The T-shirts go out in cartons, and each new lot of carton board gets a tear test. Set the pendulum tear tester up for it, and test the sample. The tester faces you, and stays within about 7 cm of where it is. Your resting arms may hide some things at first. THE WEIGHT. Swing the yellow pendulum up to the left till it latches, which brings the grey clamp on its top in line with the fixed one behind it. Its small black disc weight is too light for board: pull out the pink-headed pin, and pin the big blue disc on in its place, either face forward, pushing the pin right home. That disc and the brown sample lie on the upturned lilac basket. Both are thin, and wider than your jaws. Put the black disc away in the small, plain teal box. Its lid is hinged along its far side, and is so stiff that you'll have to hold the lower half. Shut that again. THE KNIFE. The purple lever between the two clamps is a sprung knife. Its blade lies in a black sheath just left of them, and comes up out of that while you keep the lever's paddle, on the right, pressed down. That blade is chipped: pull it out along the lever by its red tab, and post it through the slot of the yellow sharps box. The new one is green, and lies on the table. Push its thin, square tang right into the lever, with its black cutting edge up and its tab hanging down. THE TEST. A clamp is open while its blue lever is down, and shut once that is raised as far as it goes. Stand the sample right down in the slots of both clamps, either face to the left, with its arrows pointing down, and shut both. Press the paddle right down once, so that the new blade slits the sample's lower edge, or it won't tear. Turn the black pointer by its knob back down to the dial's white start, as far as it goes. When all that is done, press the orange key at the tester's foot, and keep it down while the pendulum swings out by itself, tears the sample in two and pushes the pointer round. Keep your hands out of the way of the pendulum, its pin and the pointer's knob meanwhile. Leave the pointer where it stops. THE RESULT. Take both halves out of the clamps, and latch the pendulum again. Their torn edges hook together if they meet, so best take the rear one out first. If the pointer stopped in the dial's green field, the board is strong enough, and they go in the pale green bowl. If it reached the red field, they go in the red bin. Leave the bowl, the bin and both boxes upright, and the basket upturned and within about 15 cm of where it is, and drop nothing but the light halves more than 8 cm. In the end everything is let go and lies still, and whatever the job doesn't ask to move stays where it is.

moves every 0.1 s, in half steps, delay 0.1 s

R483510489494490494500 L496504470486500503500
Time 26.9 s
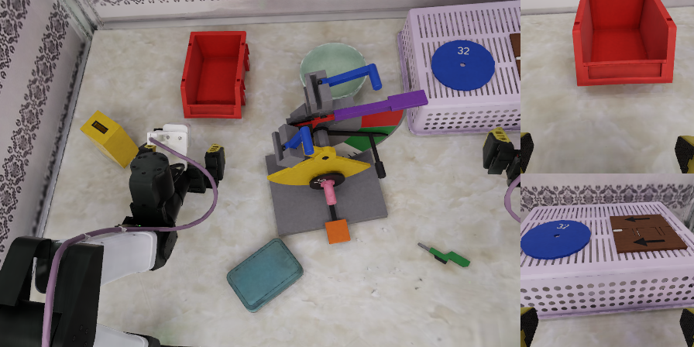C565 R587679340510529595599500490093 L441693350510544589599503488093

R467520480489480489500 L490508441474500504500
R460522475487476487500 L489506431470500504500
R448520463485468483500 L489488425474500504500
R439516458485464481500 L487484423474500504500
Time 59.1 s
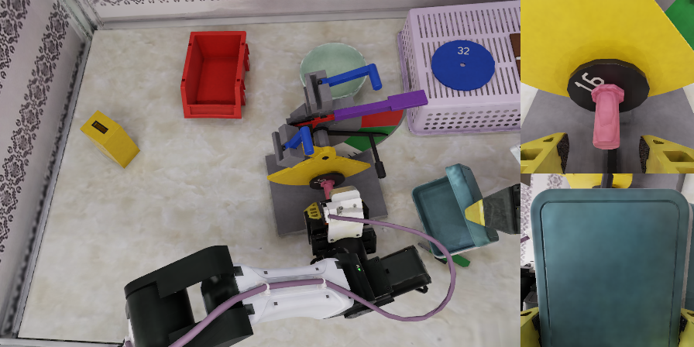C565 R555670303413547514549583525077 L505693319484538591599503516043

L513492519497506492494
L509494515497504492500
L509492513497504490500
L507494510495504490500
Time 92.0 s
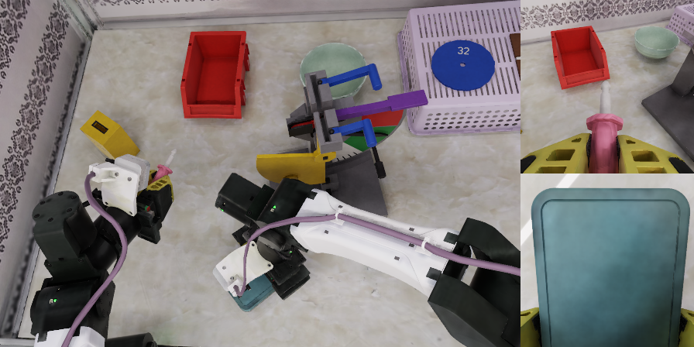C565 R474701293472595488439492579078 L440663321537540584592499460015

R520514503498508496490
R522510501498508494490
R524510498498508494490
R528514496495508492490
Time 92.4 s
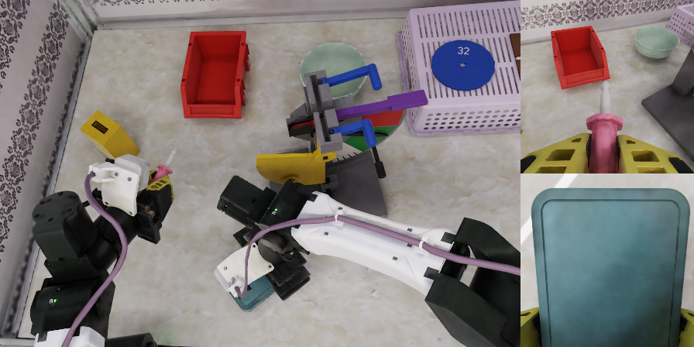C565 R475703293472595488439492579078 L440663321537540584592499460015

R526514496495508492490
R526514496495508492490
R526514496495508492490
R526514496495508492490
R526514496495508492490
R526514496495508492490
R526514496495508492490
R526514496495506492490
R533512488489506487490
R541512481483506483490
R531508490485506485490
R522506499487506487490
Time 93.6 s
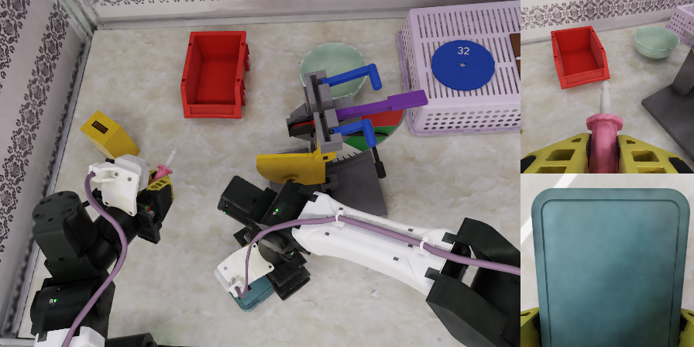C565 R475703293472595488440493579078 L440663321537540584592499460015

R518504501489506489490
R518504501489506491490
R518504501491506493490
R518504501491506493490
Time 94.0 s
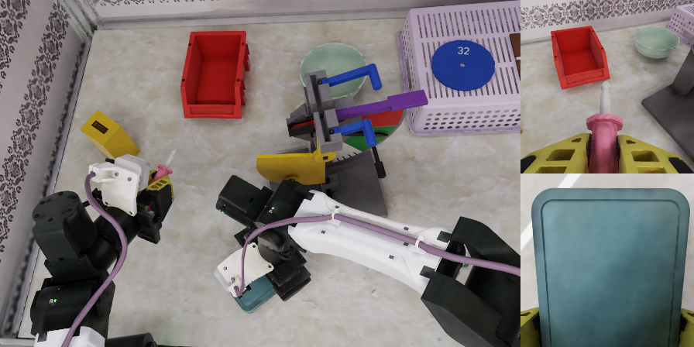C565 R475704293475596486440495580078 L440663321537540584592499460015

R518502501492506495516
R518502501492506495516
R516502501494506494512
R512502499496504494500
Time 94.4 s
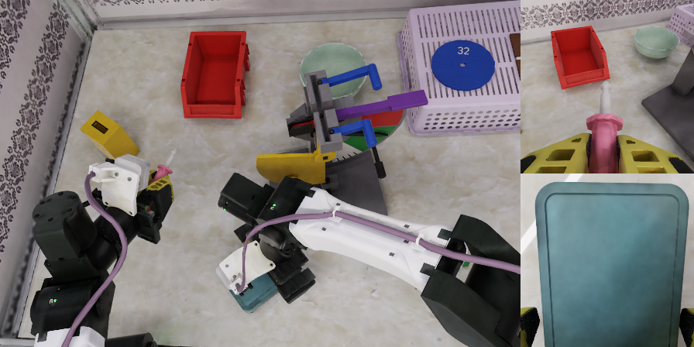C565 R477704293475596485441497580092 L440663321537540584592499460015

R504500496
hold
R513474489496502494500
R529450478491500487500
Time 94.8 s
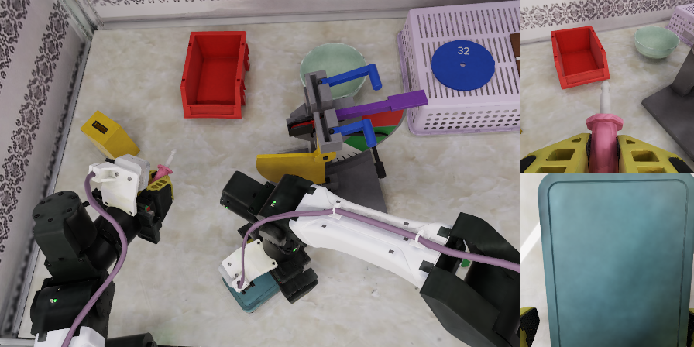C565 R478704293478596483442501581092 L440663321537540584592499460015

R529448478491500489500
R527444484500502496500
R529442488508506503500
R547440483519510513500
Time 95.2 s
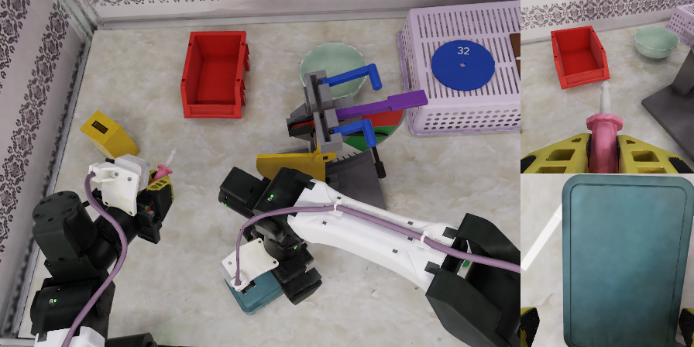C565 R481699291482596480443506582092 L440663321537540584592499460015

R565442476527512518500
R571456475527512516500
R563468482527510512500
R559480484522508507500
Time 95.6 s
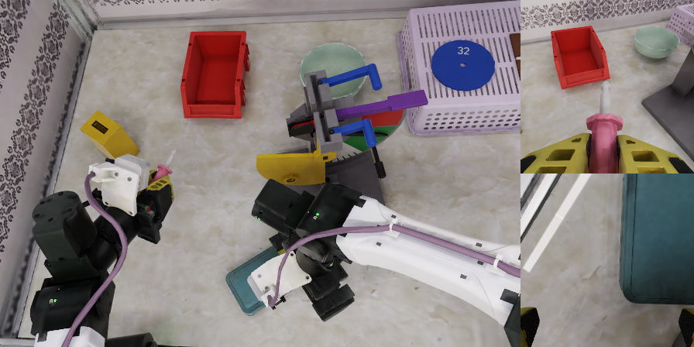C565 R493693285479597485448501585092 L440663321537540584592499460015

R546488491518506505500
R554486498520504503500
R566486502520502501500
R584486501522500499500
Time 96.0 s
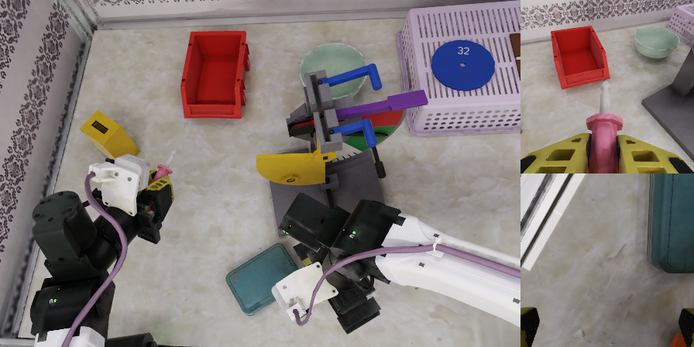C565 R502692281479597489450499587092 L440663321537540584592499460015

R565486508520500501500
R567488520520500499500
R576492525520498495500
R596496528519498491500
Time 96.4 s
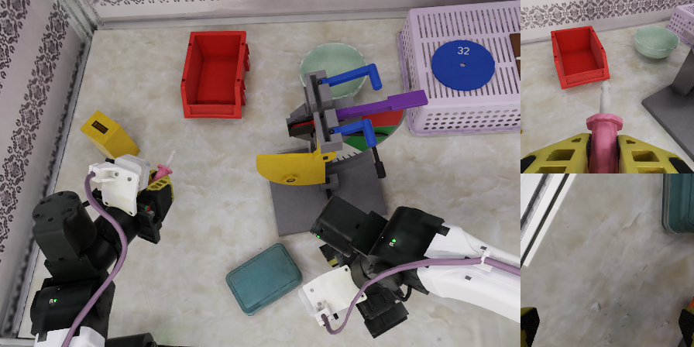C565 R511691281478597494453495588092 L440663321537540584592499460015

R576494521518494493500
R572492529518494493500
R573494539520494493500
R586494553522498493500
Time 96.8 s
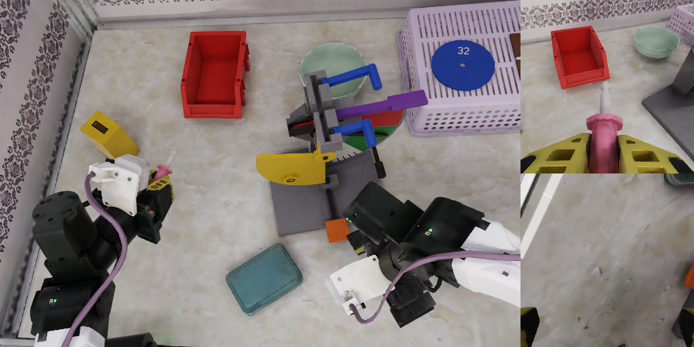C565 R521689285480598499455492589092 L440663321537540584592499460015

R571494537520496493500
R567492540520494493500
R569494544520496493500
R580492557522500493500
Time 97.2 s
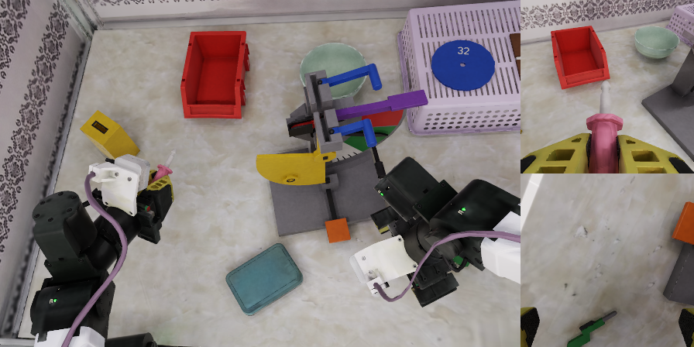C565 R530688293481598505459487590092 L440663321537540584592499460015

R565494542520498493500
R561492542522498493500
R563490548524498494500
R576488561526504494500
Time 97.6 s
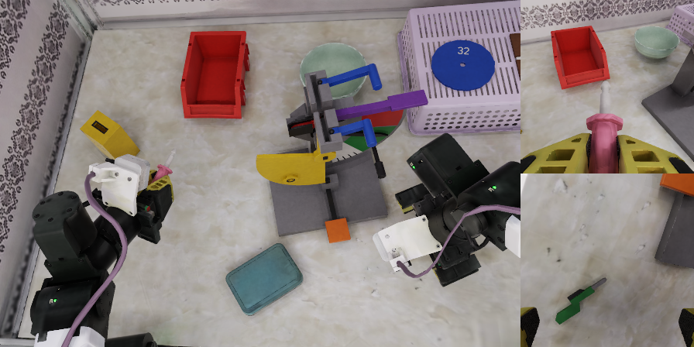C565 R540688300482598510463484592092 L440663321537540584592499460015

R561490550524500494500
R557488550526498492500
R560486556526500494500
R573482569528504494500
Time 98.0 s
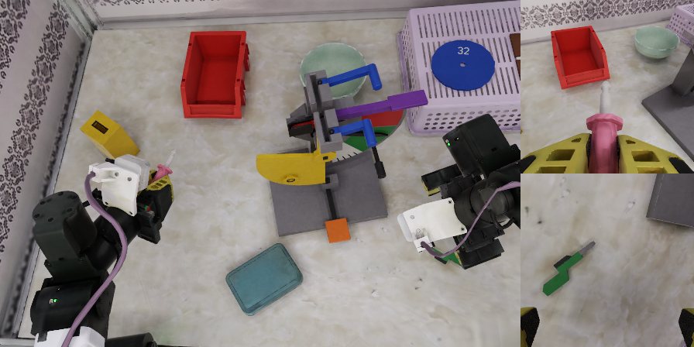C565 R549687307484598515468481593092 L440663321537540584592499460015

R558482558526502494500
R552480565526502492500 L506500496498490500490
R551478573528502492500 L513502491494482498490
R564476588530508492500 L517504487492474499490
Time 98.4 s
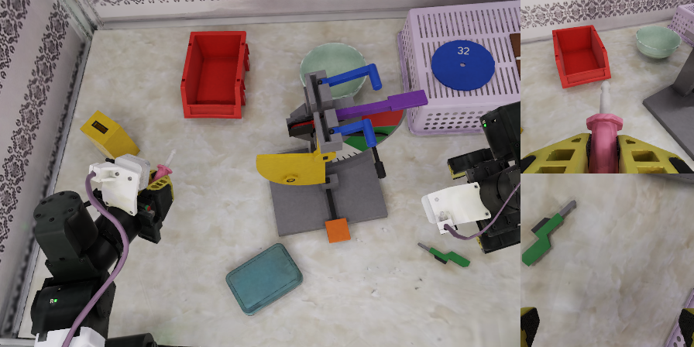C565 R559686313486597520474476594092 L441664321536541584592499461015

R549480573526504492500 L503504490494474498490
R541480577524504492500 L507498491498478498490
R540480586523508490500 L521490491502482498490
R544480595523512490500 L539482487506490500490
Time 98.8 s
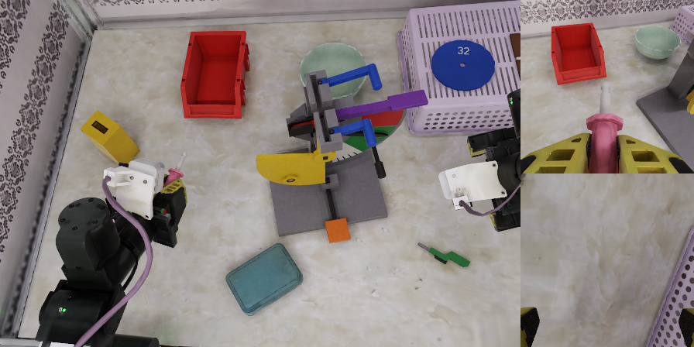C565 R566685322488596526480472594092 L446663319532542585594498466015

R539480606521514491500 L547472485510492497490
R531480610519516491500 L545464487512488497490
R525480605519516491500 L544458491514488495490
R518484599515516491500 L545452489516488493490
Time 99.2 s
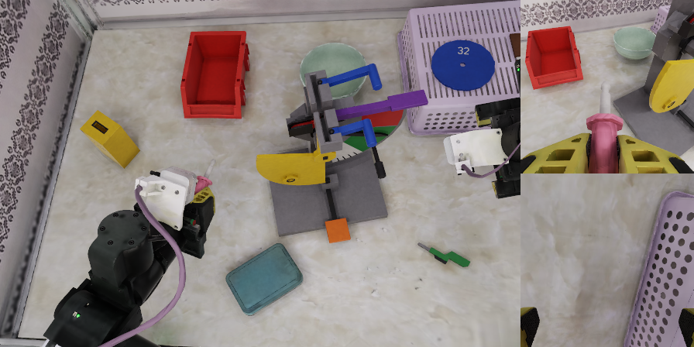C565 R570685338490595531486468594092 L460662313537540584592499460015

R514486595513516489500 L547444489517490489490
R510488596509514489500 L553438489517494487490
R506492592507514490500 L555434488517496485490
R502494590505512490500 L557432484517496483490
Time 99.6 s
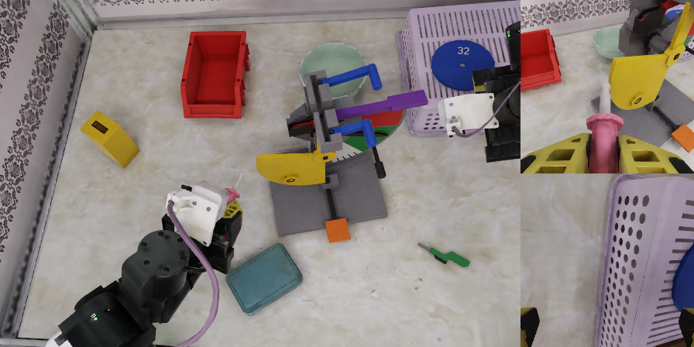C565 R570684351493594534491465593092 L468662309540540583590501456015

R501494582503510490500 L559434482515498481490
R498492562507504490500 L563440476515498481490
R493488541509498491500 L562442474513498481490
R494486524512496493500 L555444476511498481490
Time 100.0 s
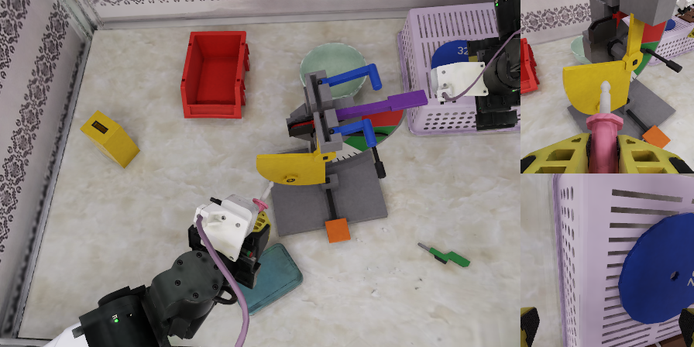C565 R570684364495593536495464593092 L480660303546537581587501450015

R495486520510496493500 L554444474511496479490
R499490518510496493500 L558446468511496479490
R499490518510496493500 L554448468509496479490
R499492516508496493500 L548448473507496480490
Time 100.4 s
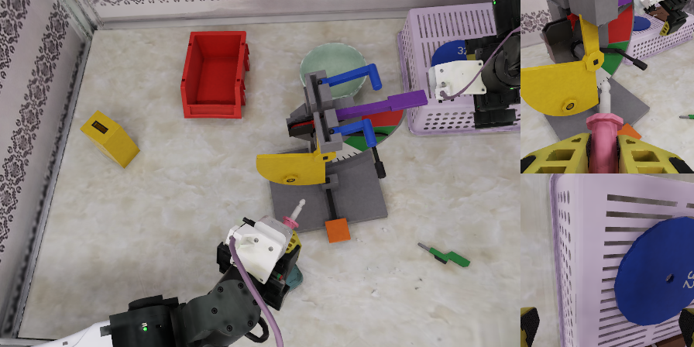C565 R569684364495593536494464593092 L490660295551536578584502445015

R499492514508496493500 L541450479507494480490
R499492514508496493500 L539452479507496482490
R499492514508498493500 L533458484505496484490
R501492514508498493500 L527456488505496484490
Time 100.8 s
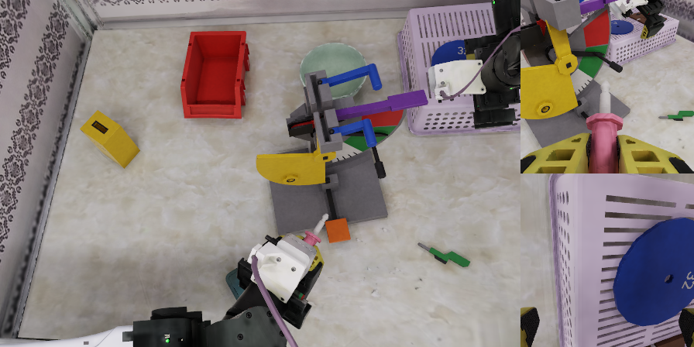C565 R569684365495593536494463593092 L497659290554534577582501443015

R503492512508498495500 L524458492505496484490
R503494510506500498500 L520462495503498488490
R502494506 L518468495503500492490
L518472493502504494490
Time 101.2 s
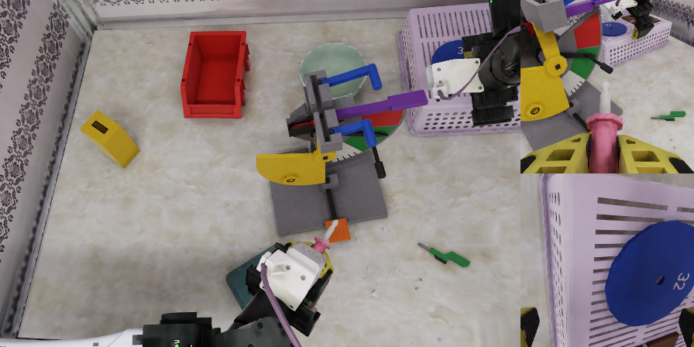C565 R569683366496592539492461592092 L499658288555533577581501442015

L517476491502506496490
L519480489502508498490
L519480489502508498490
L517478489502508498490
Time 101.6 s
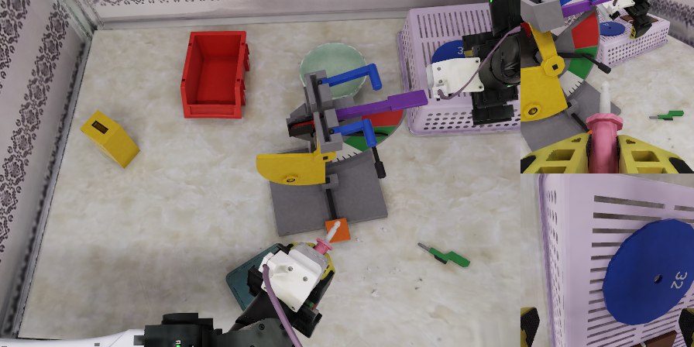C565 R569683366497592539492461592092 L500658288555533576581501441015

L516476493502506498490
L514476493502506498490
L514476493502504496490
L514476495
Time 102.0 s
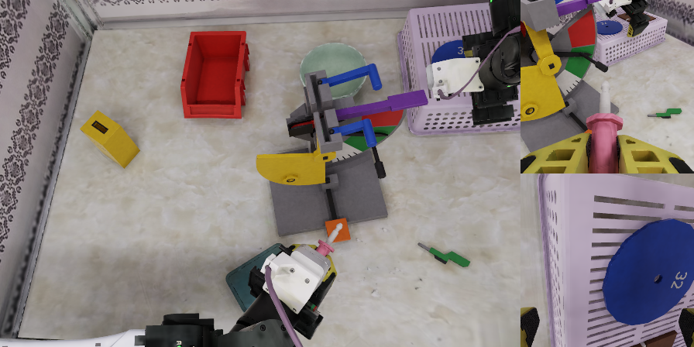C565 R569683366497592539492461592092 L500658287556534575580501440015

L512480495
L506488498
L504496498
hold
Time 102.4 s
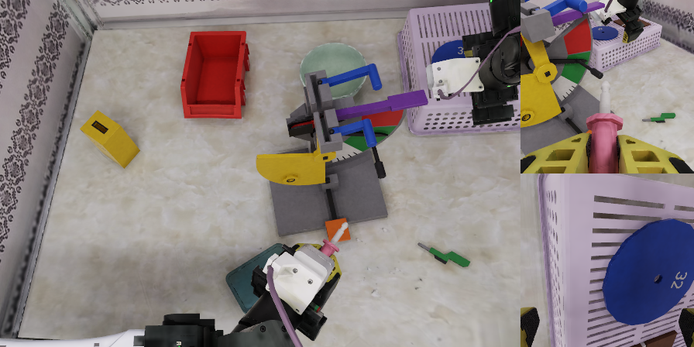C565 R569683366497592539492461592092 L502656286558532575579500439015

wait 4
R501514518506498500500
R500528538510498499500
R502542538508498499500
R502560528
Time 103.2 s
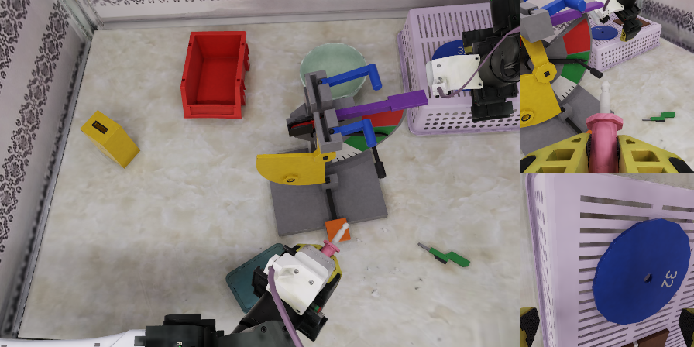C565 R569682369496590543492457590092 L502656286558533575579501439015

R502576506494500498500
R503582490488500499500
R504584472478500497500
R507600451468500498500
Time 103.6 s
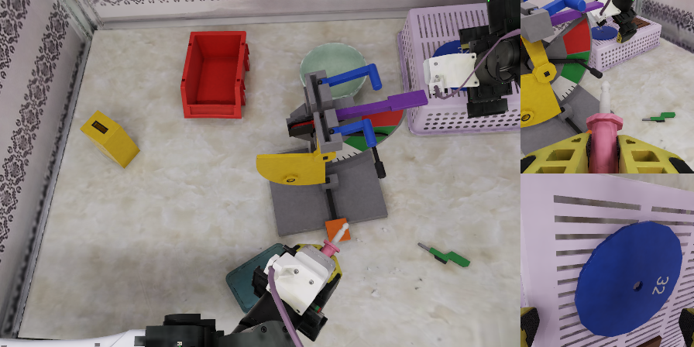C565 R568685372496588547492453588092 L502656286558533575579501439015

R505600448466500498500
R505598450466500498500
R505598450466500498500
R505598450468500496500
R504590468484500499491
R501582486500500500491
R501576488510500501485
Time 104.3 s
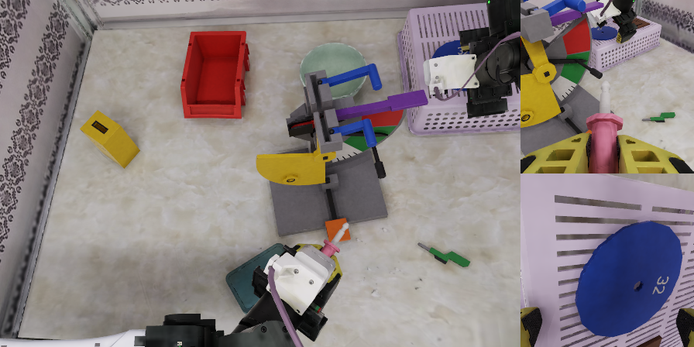C565 R568685372496588548492452587086 L502656286558532575579501439015

R498572494518502501490
R499572484516502501486
R501572478514502501490
R500572470512502501486
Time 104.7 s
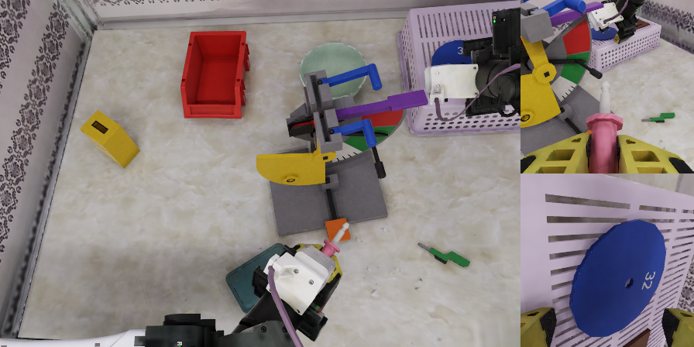C565 R569684372495578563493437577067 L502656286558532575579501439015

R500570464510502501491
R498568462510502501486
R497564460508502501490
R495562458508502501484
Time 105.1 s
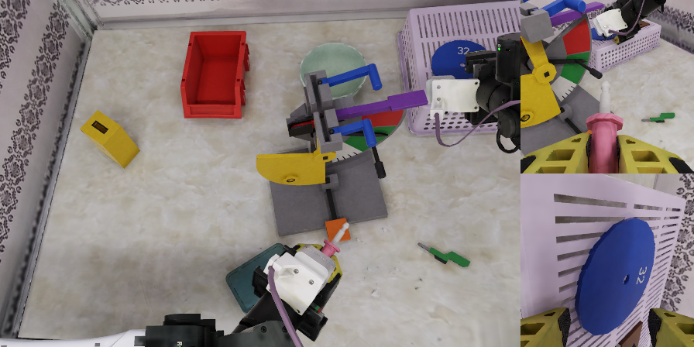C565 R569685370494566575493425566048 L502656286558532575579501439015

R495558458508502503489
R495564454496500502494
R495570454484500501500
R495576452476500502500
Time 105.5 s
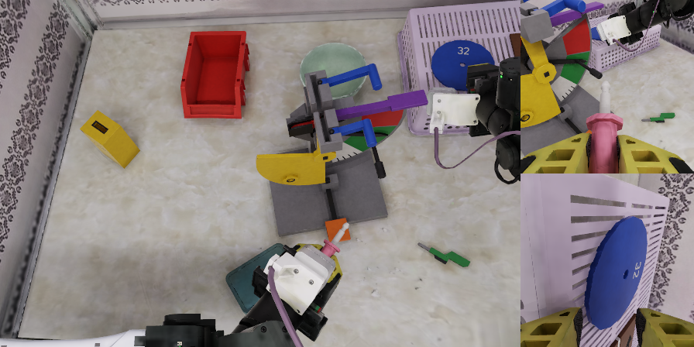C565 R569685368495556582494418556035 L502656286558532575579501439015

R497582450472500502500
R496586446468500500500
R496590442466500500500
R498594440464500500500
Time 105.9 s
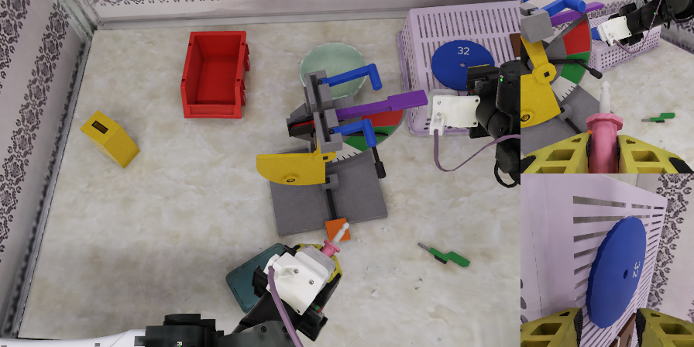C565 R569685367495556583493417555035 L502656286558532575579501439015

R496596438464500500500
R496594442464500500500
R498594442464500500500
R498594444464500500500
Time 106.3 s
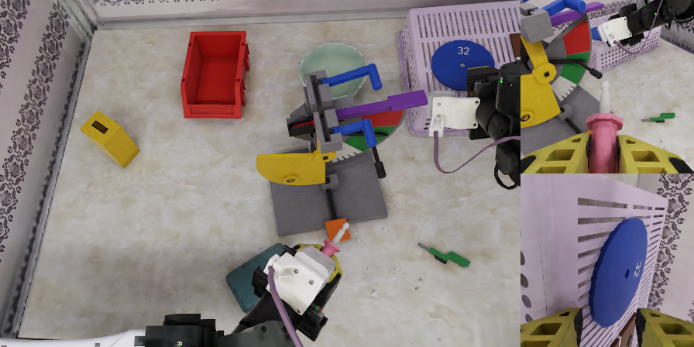C565 R568685367494556583493417555035 L502656286558532575579501439015

R498594444464500500500
R498594444464500500500
R498592444464500500500
R498594444464500500500
R498594444464500500500
R498562470472498500500
R496532496482498501500
R498532496480498501516
R500534494482500501516
R499536492484500501526
R499542488482500501518
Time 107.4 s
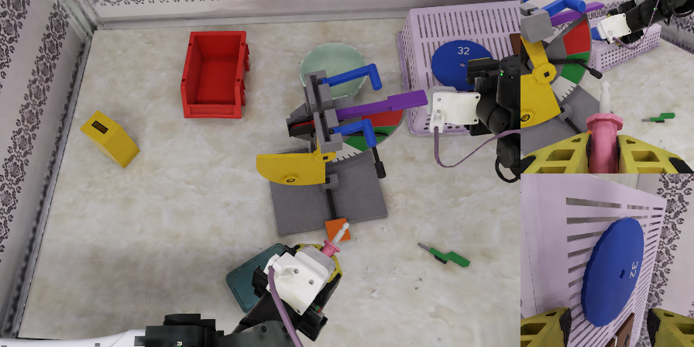C565 R568683368495557582493418557054 L502656286558532575579501439015

R501546484480500501530
R501552480478500501521
R502556464476500502517
R502562446472502500506
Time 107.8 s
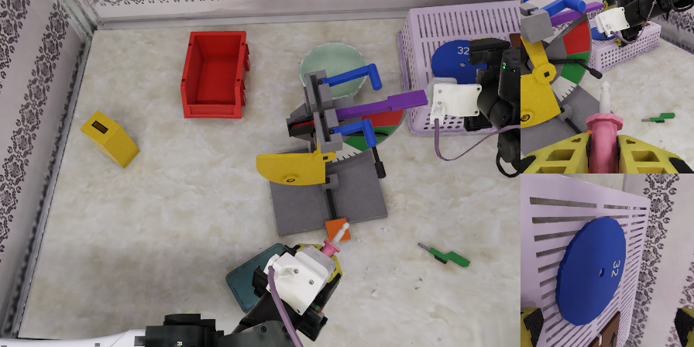C565 R568679370494554584494416554087 L502656286558532575579501439015

R502562432466500500500
R501566422460498499500
R499572426448494499500
R500574432438492498500
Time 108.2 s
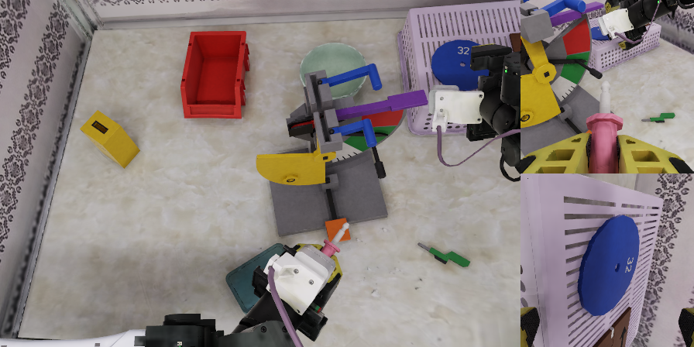C565 R569682364495561579493421561091 L502656286558532575579500439015

R499552456440490498500
R497532484442488500500
R500514524468492502500
R505504544490498503500
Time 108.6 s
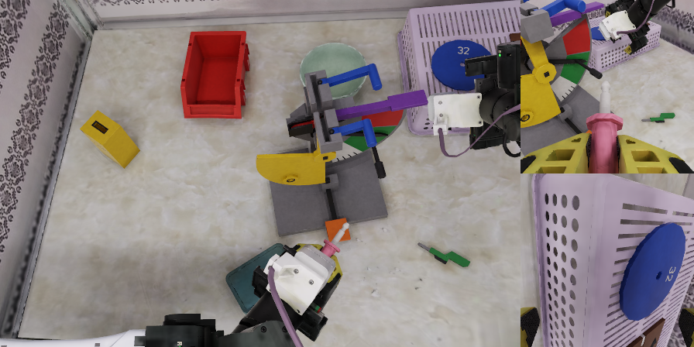C565 R568685362494578563489437577091 L502656286558532575579500439015

R506506530
R503508518
R503510510
R502514506
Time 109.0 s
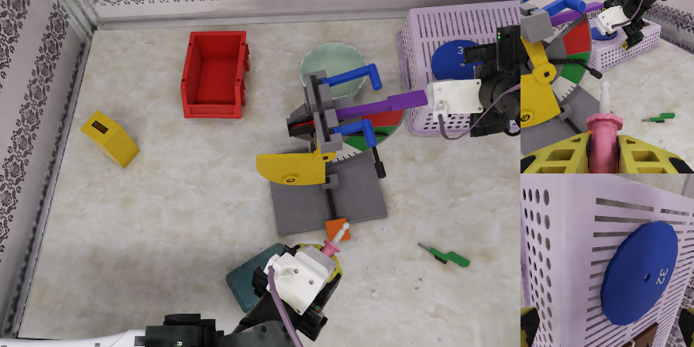C565 R569685366494579561489438578091 L502656286558532575579500439015

R502512506
R502514506
R500512506
R498508504
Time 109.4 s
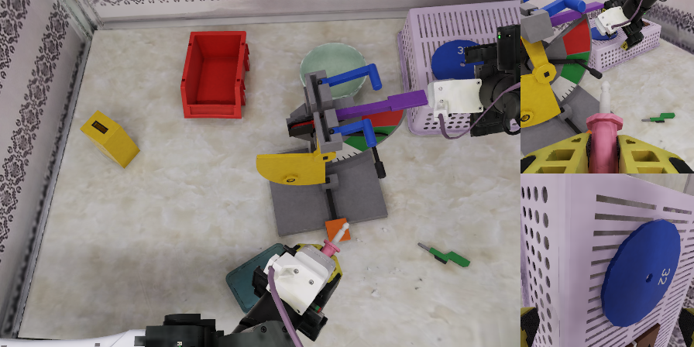C565 R569686366494579561490439578091 L502656286558532575579500439015

R496502502
hold
hold
hold
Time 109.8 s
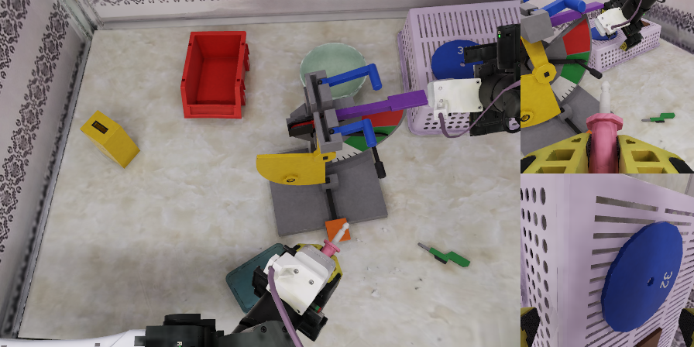C565 R569686367493579561490439579091 L502656286558532575579500439015

hold
R505510478482500497500
R505520460466500496500
R509520449454500495500
R510522439445500494500
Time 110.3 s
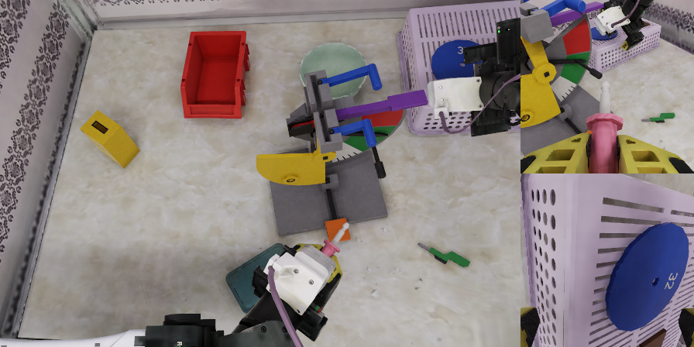C565 R569686365493585553489447584091 L502656286558532575579500439015

R508504473460500495500
R507488508476502496500
R505490508488502497500
R506502494490502497500
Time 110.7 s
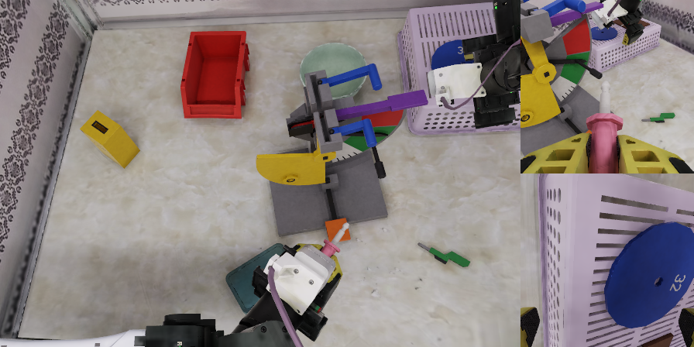C565 R569683367494590544488456589091 L502656286558532575579500439015

R507514478488502497500
R507514482490502497500
R507510488494502498500
R505510492
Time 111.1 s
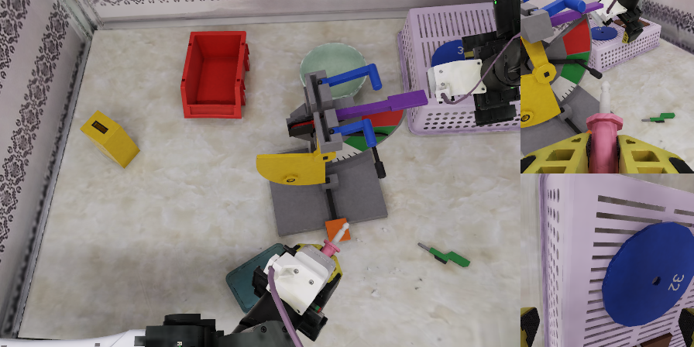C565 R569683366494591541488459590091 L502656286558532575579500439015

R506508494
R504508494
R504506496
R504506496
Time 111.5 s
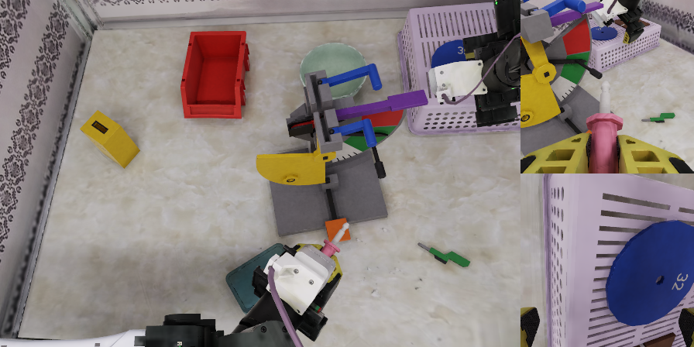C565 R569684366494591540488460591091 L502656286558532575579500439015

R504506498
R502506498
R502506498
R502504498
R500504498
R500504498
R500504498
R500504498
R500504498
R500504498
hold
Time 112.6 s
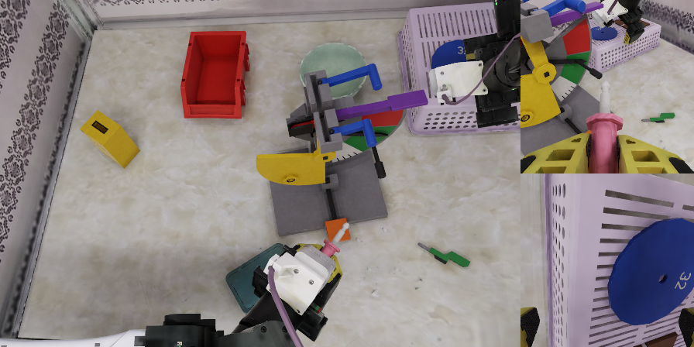C565 R570684366495592539488460591091 L502656286558532575579500439015

hold
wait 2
R499512520504498500500
R499524540508498499500
R499532544508498499500
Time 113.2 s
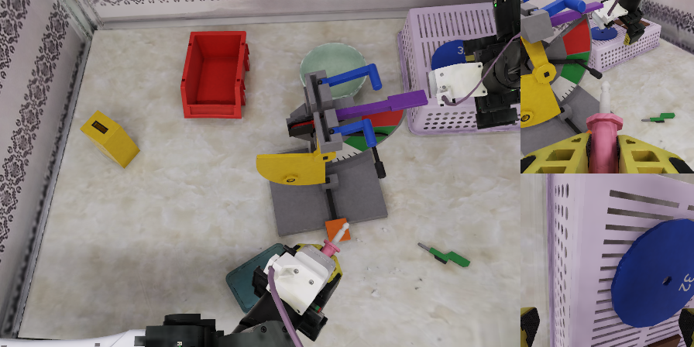C565 R570686366495592538488461591091 L502656286558532575579500439015

R501528544512500499500
R502516530510500499500
R501512518508500499500
R504524494496500500500
